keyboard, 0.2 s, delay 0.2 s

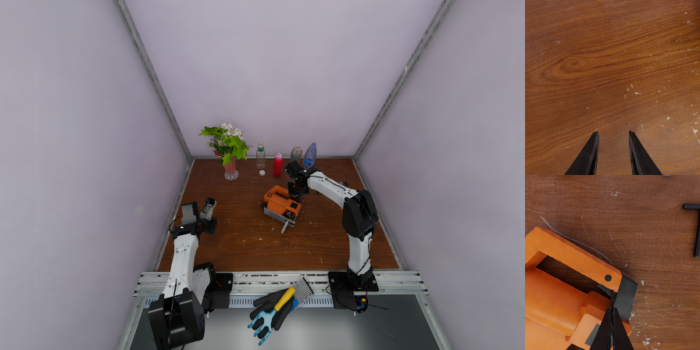R 186 794 522, 3 95 31, 100 -4 3, 2. L -233 783 353, 15 82 56, 97 0 -25, 29. Camera 895, 1 78 63, 100 -1 0

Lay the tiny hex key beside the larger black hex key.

R> d34 f22 w22 e1 x2
